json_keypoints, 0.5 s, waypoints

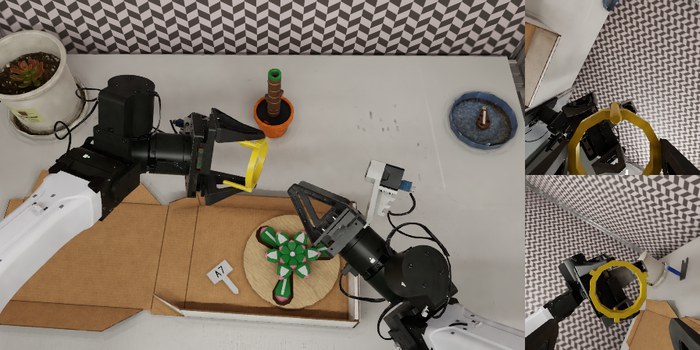R 287 -56 244, 66 73 21, 46 -17 -87, 93. L 336 16 248, 7 -97 -24, 52 -17 84, 76. Camera -1 -5 851, 46 1 -89, 1 -100 0
{"right": {"points": [207.8, -142.8, 219.7, 260.5, -46.1, 293.5, 312.6, -65.3, 195.3]}, "left": {"points": [327.3, 131.8, 276.9, 360.2, 7.4, 287.7, 310.8, 24.1, 207.6]}}

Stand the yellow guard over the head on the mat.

{"right": {"points": [207.8, -142.8, 219.6, 260.5, -46.1, 293.5, 312.6, -65.3, 195.2]}, "left": {"points": [330.7, 131.3, 281.7, 359.4, 8.3, 287.7, 319.8, 21.6, 219.7]}}
